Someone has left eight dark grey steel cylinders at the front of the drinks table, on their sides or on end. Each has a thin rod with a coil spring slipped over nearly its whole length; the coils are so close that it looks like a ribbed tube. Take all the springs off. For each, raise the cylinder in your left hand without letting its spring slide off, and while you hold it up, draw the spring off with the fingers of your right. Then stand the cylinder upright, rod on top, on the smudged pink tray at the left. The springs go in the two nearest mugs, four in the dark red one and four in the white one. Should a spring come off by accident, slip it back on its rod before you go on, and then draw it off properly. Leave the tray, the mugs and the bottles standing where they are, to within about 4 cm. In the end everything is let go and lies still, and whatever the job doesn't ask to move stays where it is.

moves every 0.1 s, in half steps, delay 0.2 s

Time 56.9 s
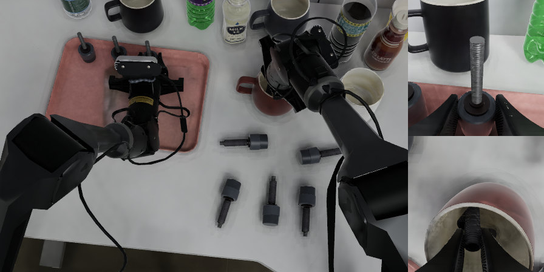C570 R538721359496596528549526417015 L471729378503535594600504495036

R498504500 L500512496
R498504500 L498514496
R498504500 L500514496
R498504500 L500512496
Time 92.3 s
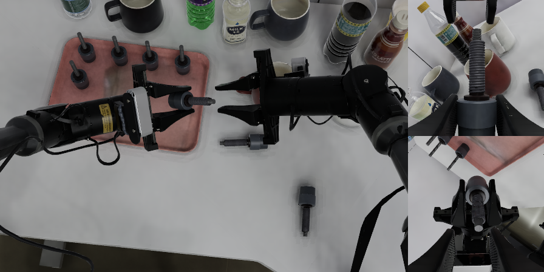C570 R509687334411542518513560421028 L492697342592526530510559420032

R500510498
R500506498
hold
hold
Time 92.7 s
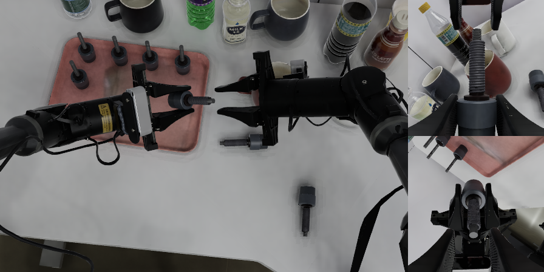C570 R509689334411543517513559420028 L492697342592526530510559420032

hold
R484506502
R468514504
R458518505
R457516507500500498500
R473508507
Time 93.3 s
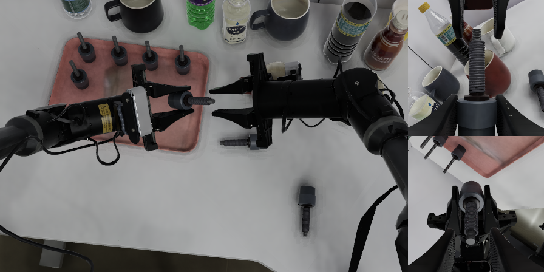C570 R505691334411543517513558420028 L492697342592526530510559420032

R487498510
R497490508502502502472
R499490508502502502472
R498492504502500500486 L498496504
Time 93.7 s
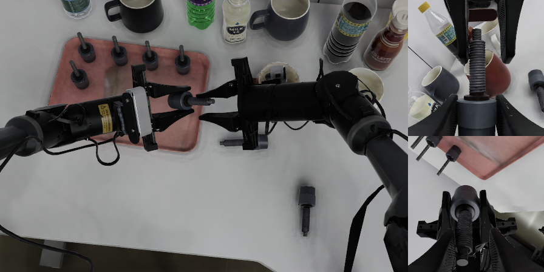C570 R502693335412544517513558420014 L492697341592526530509559420032

R500494502502500500488 L500496502
R500494502500500500488 L500496502
R500494502500500500488 L500496502
R502492500503506492490 L500498502499494508507
R506492499504512481490 L500498502498488516500
R502490496505518471490 L500500502495480527500
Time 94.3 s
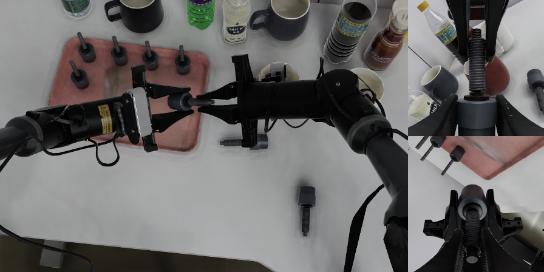C570 R502693335412544518513558420014 L492697341592526530510558419032

R497492494506524465490 L498504500494476535500
R493496495506526465490 L494508499492474537500
R493496495506526465490 L494508499492474537500
R494496497507524469490 L494508501494478535500
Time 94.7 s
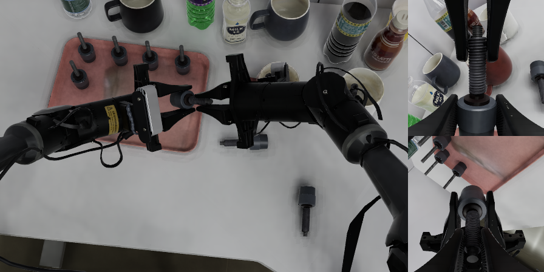C570 R501691334424558529514558420014 L493696342583541539510558419032

R494492497505522473490 L494504503496480533500
R496490500506518479490 L493498505499484526500
R496488500506514483490 L493496507500486520500
R509468489505508491490 L495496507504490514490
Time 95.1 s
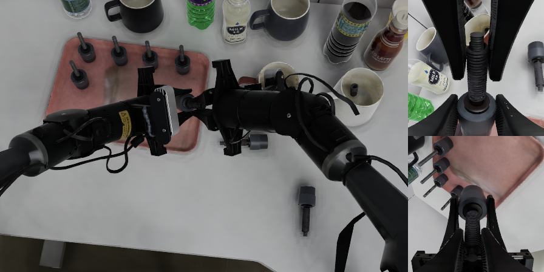C570 R499691333438570537515557419014 L493698341570555545509556417032

R520448478504504498490 L495494507505494509490
R532424464 L493496507505496507490
R541412453504500500490 L493498505503498508490
R581430473509502491490 L483504512496490498490
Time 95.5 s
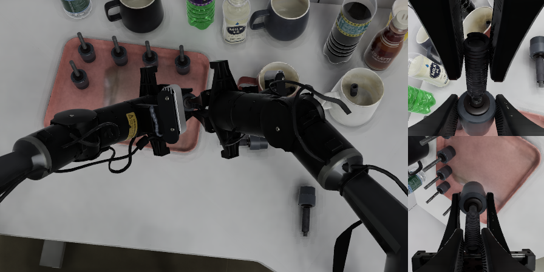C570 R501685330442571540515557419014 L493697341567558547510556418032

R618454495514506480490 L474510517486482487490
R652492523509510473490 L451522532477466472490
R665524537502514466490 L434534540467454461490
R664542546496514464490 L421542547467444455490
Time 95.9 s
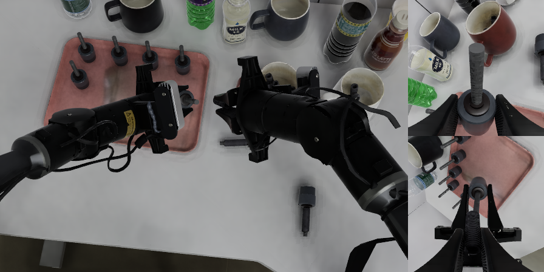C570 R516674328448572546516561423014 L489698344565557550520551416032

R662550548492514465490 L415546552468438451490
R657558551488512467490 L410544555476434452490
R655560555486512469490 L408542557483432454490
R651564557483508472490 L404546561489426459490
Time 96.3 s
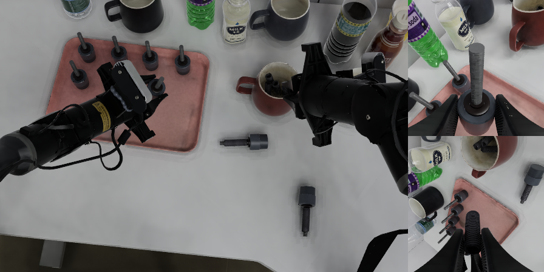C570 R542681336466581547520555419014 L475705352559551563559525424032

R651568557481506472490 L400548562496422462490
R639576551479502474490 L408560555501422472490
R626582544477498476490 L415570548504422481490
R588576526480496482490 L443568529505440493490
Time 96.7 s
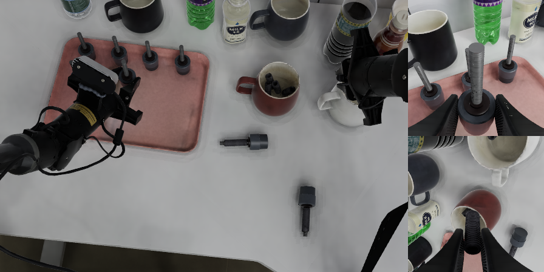C570 R566691346480590539523543413014 L460713361537545581590504456032

R556566512483494488490 L467560514506458501490
R529540503489494493490 L487530510506478503490
R516516500496496496490 L497508506506492503490
R512502499 L498496504506498503490
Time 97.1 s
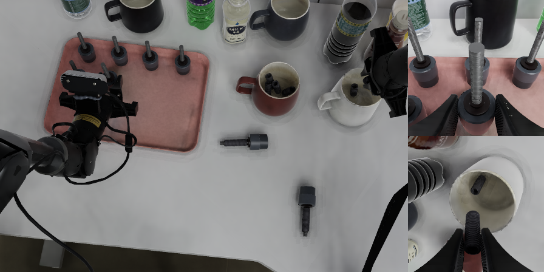C570 R576703350486594530527532409014 L452725364513544589599502484032

R512498499 L500494504506500503490
R512498499 L502496502504502504490
R512498499 L502498502
R510500499
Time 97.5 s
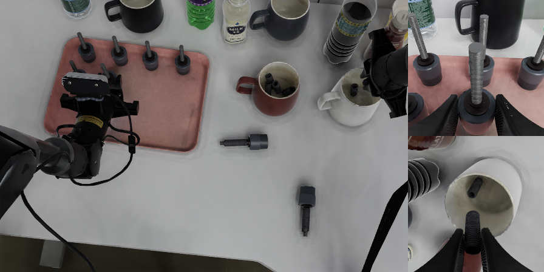C570 R576703350486595529528532410014 L452724364512543589599502486032

R506500499
hold
hold
hold
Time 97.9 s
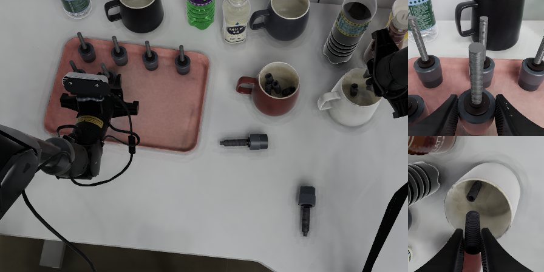C570 R577703350487595529528532410014 L452724364512542590599504485032

hold
R497526508 L502508502498496500490
R496552517 L502516502496492500490
R493576525 L500522504494488501490
R491590527 L494524505492484499490
R489586523 L494524503492486499490
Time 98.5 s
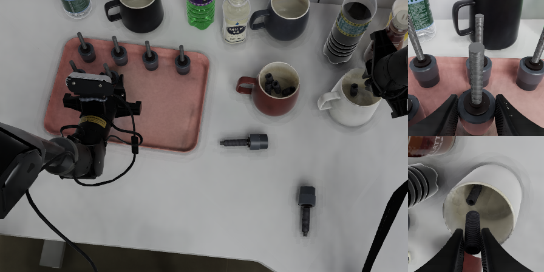C570 R578708352487595529528532409014 L453726365510543590599504487032

R488576519 L496526500490488499490
R487548512500500500514 L496522498492492499518
R487526506500500502508 L498516496494494499518
R486512502 L497512494494496499512
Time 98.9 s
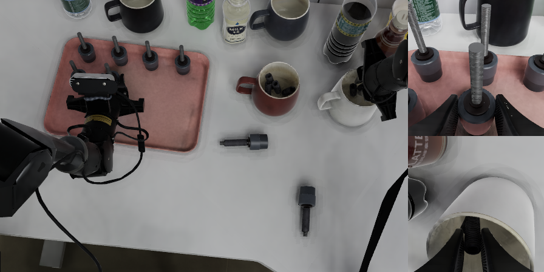C570 R578720355488595528528531409016 L453728366504544590600504494037

R488508501 L495514493494498501500
R488508501 L495514493494498501500
R488508501 L495514493494498501500
R490506499 L495514493494500501500
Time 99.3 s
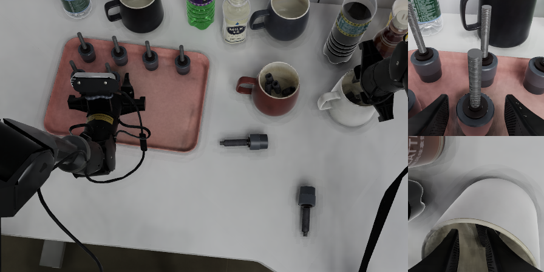C570 R578721355488595528528531409022 L453728366503544590600503495049

R492506499 L497496472494500501500
R496504498 L498478450
R501480492 L499460436490510487500
R502458486 L500448434487518473500
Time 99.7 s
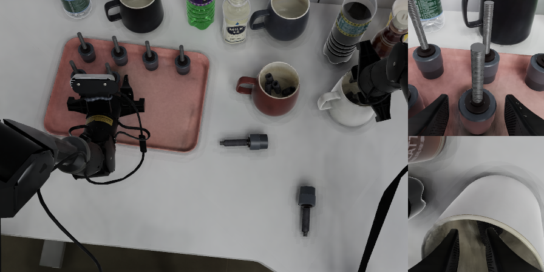C570 R576722355487595529528531409022 L453727363503546589600504495049

R505424475 L507448439477528458500
R509398469 L514448442470534451500
R511404469500500500529 L516448446467534459500
R509418477500500498529 L518450446465534472500
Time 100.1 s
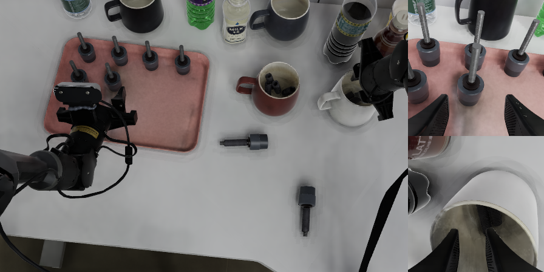C570 R576714353486595529529532410022 L453718354523551583597483484049

R513446488502500498515 L520448447469532495500
R513466494 L518444450476530515500
R514480498 L517430454497526541500
R514482498 L515422454513522557500
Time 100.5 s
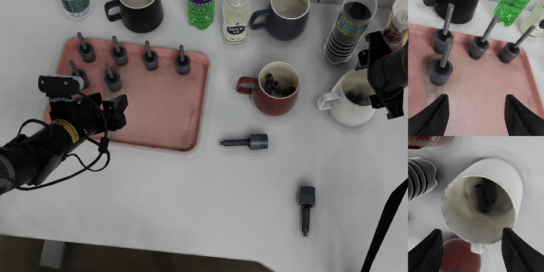C570 R575705350486595528529531410049 L457709346543561566590469470049

R514482498 L510434463518516554500
R514482498 L501448474519508540500
R510484501 L493468489513502525500
R506490501 L492478499509500511500
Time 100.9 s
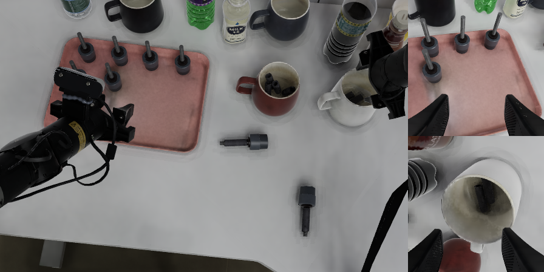C570 R576705350486595528529531409049 L461698339534568565590497457049

R504496500 L492486503504498504500
L494488503
L494490503
L494490503
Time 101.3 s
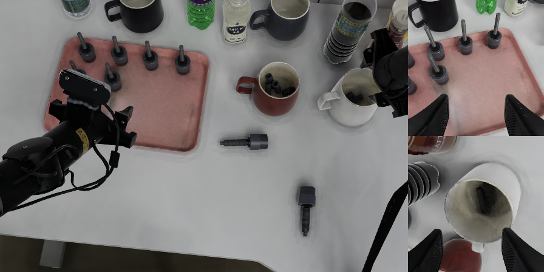C570 R577703350487595529529532410049 L461697339532568566590502456049

L496492502
L498494502
L498496502
hold
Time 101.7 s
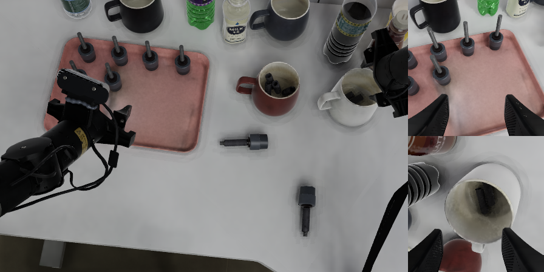C570 R577703350487595529529532410049 L460696339531567567590503456049

hold
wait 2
R490504497500488496494
R479506492499474490494
R462512486500450482500
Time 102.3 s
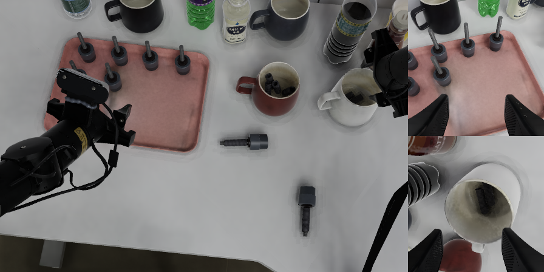C570 R577703350487595529529532410047 L460696339531567568590503457049

R447516480501432478500
R435518475501418474500
R431518478503414473500
R429516480505412473500
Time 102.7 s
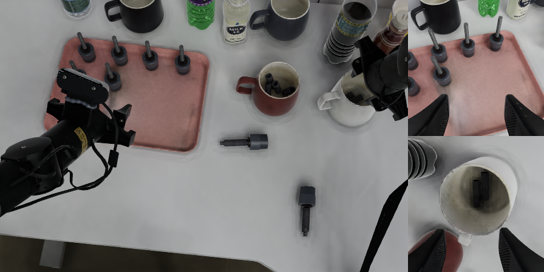C570 R572704347488596524559526424044 L460696339531567568590503457049

R429514480507412473500
R429512478507412473500
R427512478507412475500
R427512478507412475500
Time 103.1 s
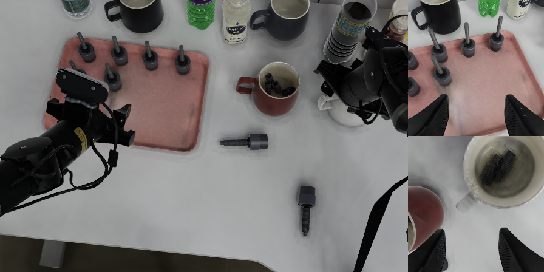C570 R561706345491598520591516462044 L460696339531567568590503457049

R429512478509412475500
R429512480509412475500
R431514480509412475500
R431514480509412477500
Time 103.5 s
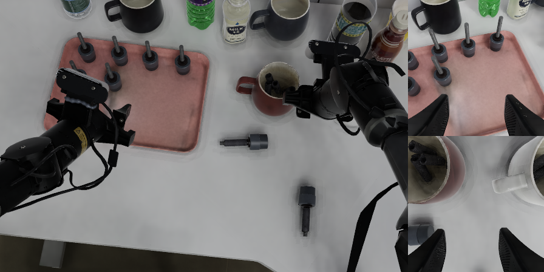C570 R550707342494598519599504510044 L460696339531567568590503457049

R433516479509412477500
R435516481509412475500
R438518483509412475500
R442522485507412475500
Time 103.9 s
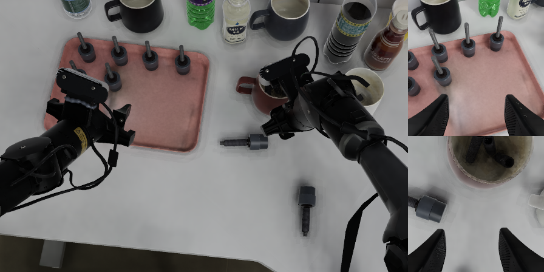C570 R539709339498598520583490555044 L460696339531567568590503457049

R444526484507412475500
R450534488505412473500
R454542489505412471500
R465548492503416471500
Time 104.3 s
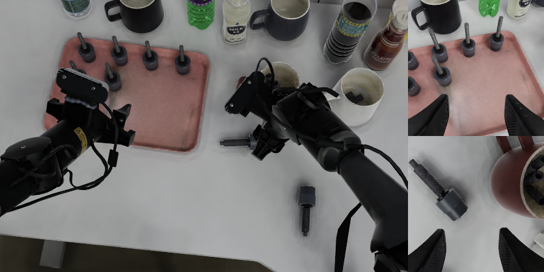C570 R529711336500597524545479587044 L460696339531567568590503457049

R473552495503418471500
R482558498502440480500
R486562502500462486500
R488546501499482494500
